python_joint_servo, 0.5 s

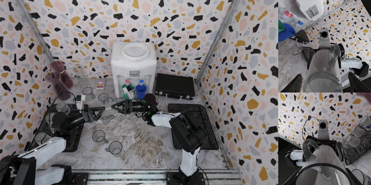R joints 35 107 57 63 -61 73, 295 70 255, -9 99 9, 47 12 -88, 71. L joints -8 68 20 58 53 -71, 277 126 255, 48 -87 12, -46 -13 88, 83. Camera -127 -31 872, 65 -3 -76, -1 -100 4
right.servo_j([0.613, 1.876, 0.994, 1.093, -1.060, 1.266])
right.gripper.move(0.071)
left.servo_j([-0.134, 1.189, 0.355, 1.016, 0.932, -1.233])
left.gripper.move(0.083)

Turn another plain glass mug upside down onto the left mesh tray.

right.servo_j([0.613, 1.876, 0.990, 1.094, -1.060, 1.269])
right.gripper.move(0.057)
left.servo_j([-0.138, 1.206, 0.355, 1.027, 0.925, -1.226])
left.gripper.move(0.044)
